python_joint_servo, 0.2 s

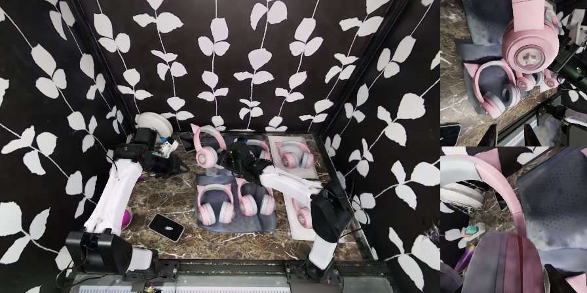R joints 42 106 80 -11 6 55, 407 34 184, 66 45 -60, -3 -78 -62, 57. L joints -3 81 83 -71 39 -11, 288 185 270, 24 -65 -72, -9 -76 65, 30. Camera -109 58 897, 64 -1 -77, 0 -100 2
right.servo_j([0.737, 1.844, 1.391, -0.195, 0.104, 0.962])
right.gripper.move(0.057)
left.servo_j([-0.048, 1.413, 1.455, -1.237, 0.685, -0.189])
left.gripper.move(0.030)

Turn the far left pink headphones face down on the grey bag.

right.servo_j([0.724, 2.008, 1.659, -0.557, 0.234, 0.899])
right.gripper.move(0.017)
left.servo_j([-0.061, 1.370, 1.355, -1.271, 0.544, 0.098])
